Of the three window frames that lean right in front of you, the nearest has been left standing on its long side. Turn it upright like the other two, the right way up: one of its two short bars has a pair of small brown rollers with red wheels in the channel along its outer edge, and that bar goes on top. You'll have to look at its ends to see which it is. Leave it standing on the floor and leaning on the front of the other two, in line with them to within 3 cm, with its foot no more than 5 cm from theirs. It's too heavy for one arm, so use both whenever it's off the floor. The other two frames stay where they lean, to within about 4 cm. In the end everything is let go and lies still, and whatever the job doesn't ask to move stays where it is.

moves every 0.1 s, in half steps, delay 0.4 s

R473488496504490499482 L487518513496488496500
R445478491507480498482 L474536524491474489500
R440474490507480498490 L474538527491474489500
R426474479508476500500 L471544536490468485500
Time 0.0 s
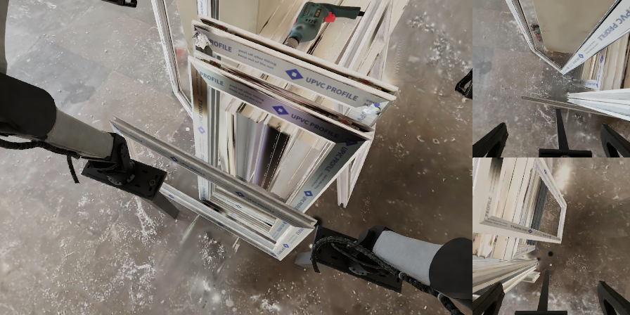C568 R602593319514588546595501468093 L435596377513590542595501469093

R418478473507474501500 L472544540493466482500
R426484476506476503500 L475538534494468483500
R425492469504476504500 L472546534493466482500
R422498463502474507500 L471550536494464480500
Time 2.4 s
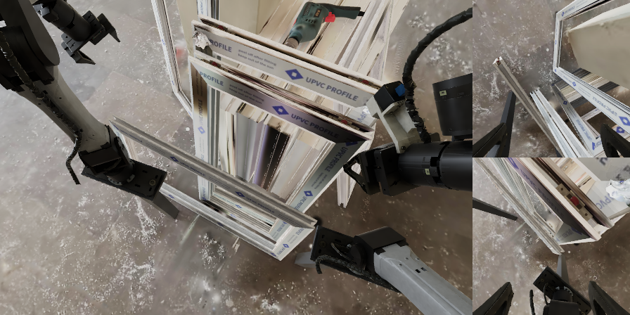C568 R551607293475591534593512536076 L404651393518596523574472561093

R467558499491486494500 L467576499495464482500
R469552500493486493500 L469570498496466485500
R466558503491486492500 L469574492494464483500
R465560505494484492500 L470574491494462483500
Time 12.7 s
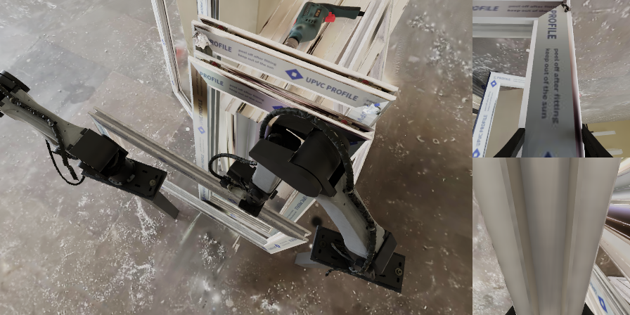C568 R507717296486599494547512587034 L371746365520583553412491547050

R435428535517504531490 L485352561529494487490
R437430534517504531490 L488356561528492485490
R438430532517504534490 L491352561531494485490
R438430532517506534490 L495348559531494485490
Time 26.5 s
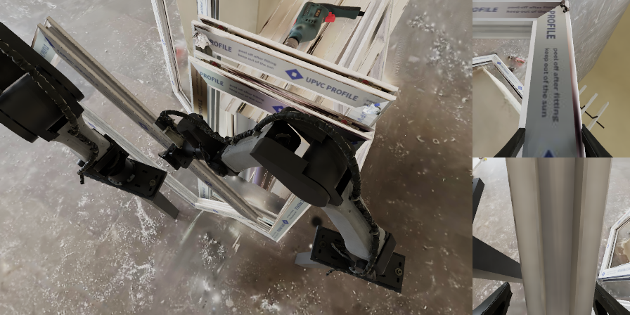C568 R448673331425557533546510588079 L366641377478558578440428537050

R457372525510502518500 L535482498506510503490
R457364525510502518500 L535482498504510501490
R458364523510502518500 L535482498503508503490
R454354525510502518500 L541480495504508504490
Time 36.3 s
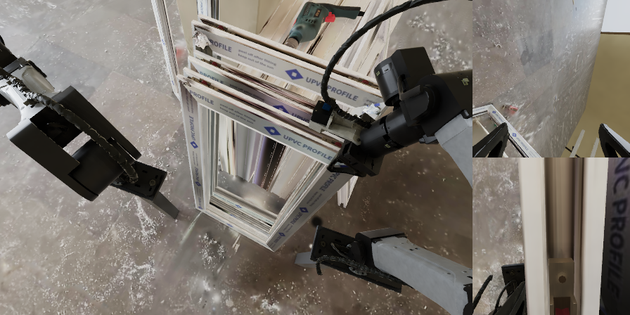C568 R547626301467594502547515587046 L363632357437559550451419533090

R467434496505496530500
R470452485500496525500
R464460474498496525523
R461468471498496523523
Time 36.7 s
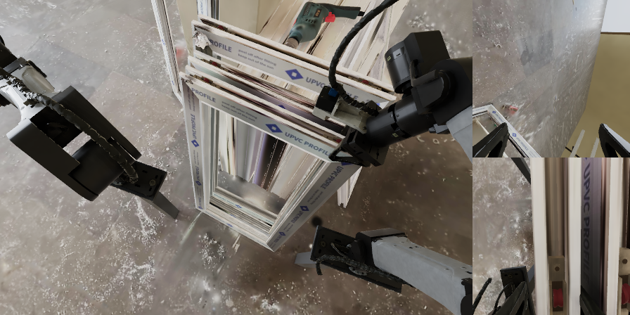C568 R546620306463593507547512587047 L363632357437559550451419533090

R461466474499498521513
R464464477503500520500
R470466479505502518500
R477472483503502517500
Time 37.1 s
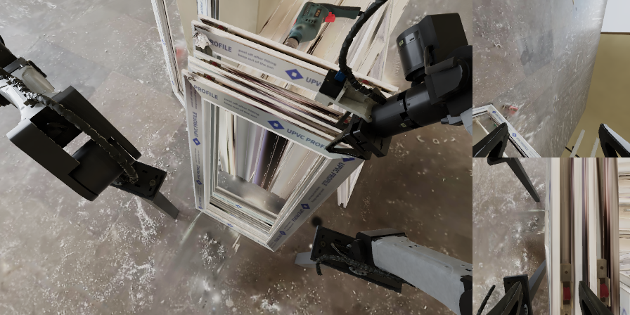C568 R542613307454588510545513589063 L363632357437559550451419533090

R480474486503502514500
R480478489502502513500
R479476488503502514500
R480476486504502513500
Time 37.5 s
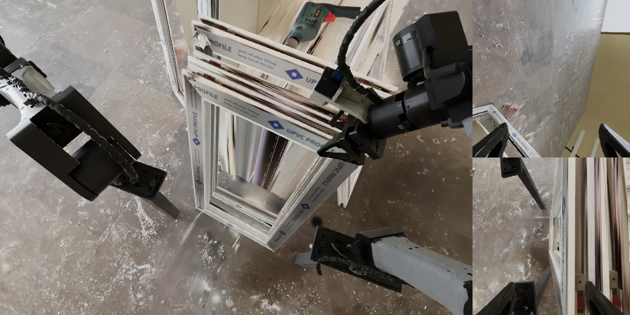C568 R538609305449585510543515589069 L363633357437559550451419533090

R487478487503502511500
R491484489503500508500
R496488490502500507500
R496488490502500507500
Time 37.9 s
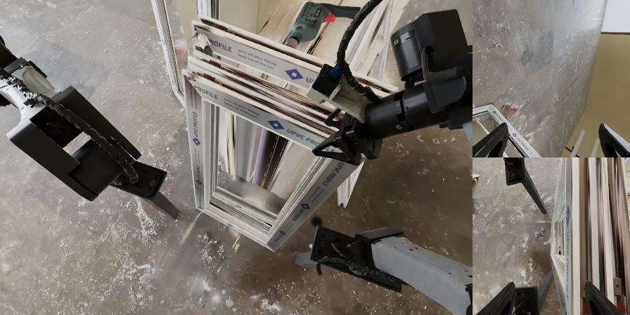C568 R535608305446583511543516589069 L363633357437559550451419533090

R496488490502500507500
R496488490500500506500
R497490489500500506500
R497490489500500506500
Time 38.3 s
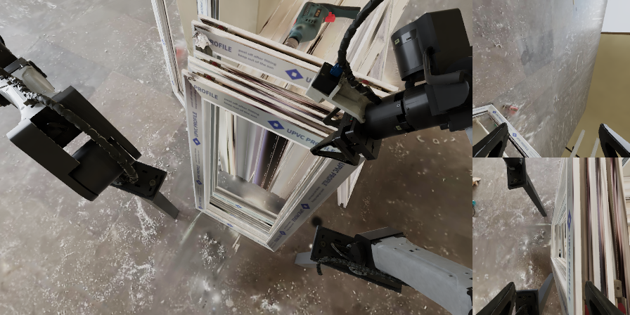C568 R534607305444582512543515589069 L363633357437559550451419533090

R497492489
R497492489
R497492489
R497492489
R497492489
R498492490
R500494492
R501498493
R501500496
R501502496
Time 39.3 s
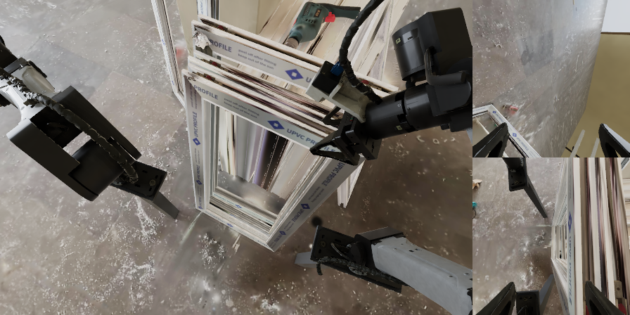C568 R534606304443581513543516589069 L363633357437559550451419533090

R501502496
R501502496
R503500494
R503502494
R501502496
R503502497
R503502497
R503502497
R503502497
R503502497
R503502497
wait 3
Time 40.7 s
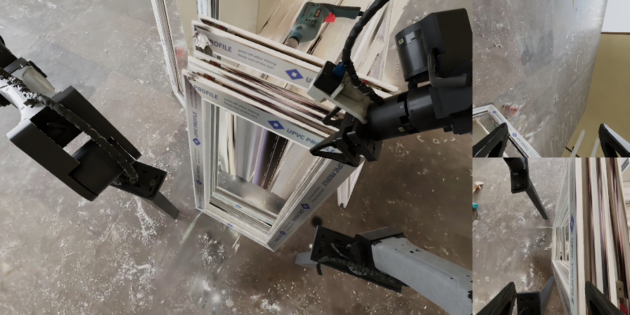C568 R533605304442581513542516589069 L363633357437559550451419533090

hold
hold
hold
hold
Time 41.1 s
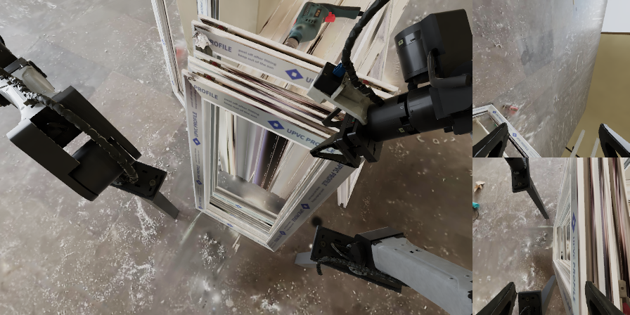C568 R533605303442581512542517589069 L363633357437559550451419533090

done
